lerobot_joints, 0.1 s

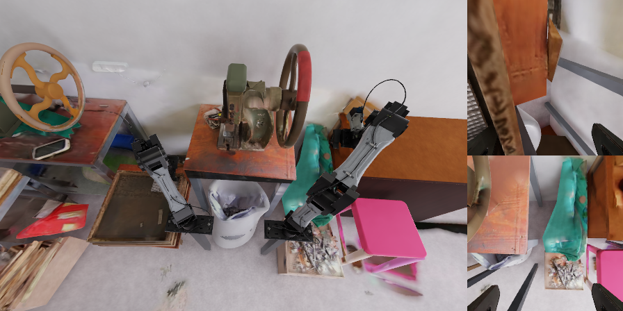R joints -40 91 110 -89 -19 -36, 277 -382 311, 46 3 -89, 0 -100 -4, 92. L joints 35 123 44 13 16 -59, 328 389 -93, 48 -1 -88, 88 1 48, 92. Camera -193 18 916, 53 3 -85, 7 -100 1
{"right_j1.pos": -40.2, "right_j2.pos": 90.7, "right_j3.pos": 109.7, "right_j4.pos": -88.7, "right_j5.pos": -18.9, "right_j6.pos": -36.4, "right_grip.pos": 100, "left_j1.pos": 34.6, "left_j2.pos": 122.8, "left_j3.pos": 44.2, "left_j4.pos": 12.5, "left_j5.pos": 16.3, "left_j6.pos": -59.4, "left_grip.pos": 100}

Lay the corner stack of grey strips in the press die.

{"right_j1.pos": -40.2, "right_j2.pos": 90.7, "right_j3.pos": 109.7, "right_j4.pos": -88.7, "right_j5.pos": -18.9, "right_j6.pos": -36.4, "right_grip.pos": 100, "left_j1.pos": 34.4, "left_j2.pos": 124.4, "left_j3.pos": 44.2, "left_j4.pos": 14.2, "left_j5.pos": 16.1, "left_j6.pos": -59.6, "left_grip.pos": 100}
